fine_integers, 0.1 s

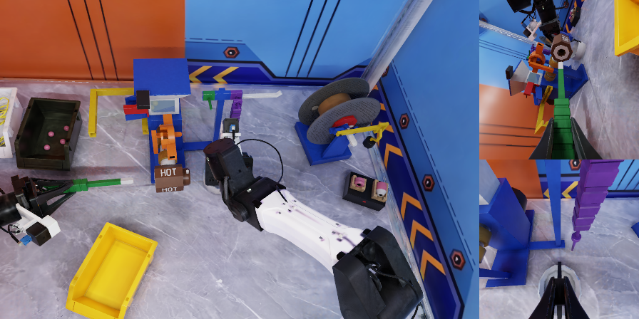R 435 -99 125, 80 2 -60, 1 -100 -2, 12. L 360 236 122, 43 -90 -12, -36 -5 -93, 20. Camera 6 2 847, 50 -16 -85, -9 -99 14
43491,-9947,12499,-27918,-61,-13976,1166,35986,23586,12184,-8928,21247,-20464,1987

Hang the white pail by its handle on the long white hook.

42315,-9903,17583,-27514,-280,-14505,0,35974,23583,12164,-8950,21254,-20471,721
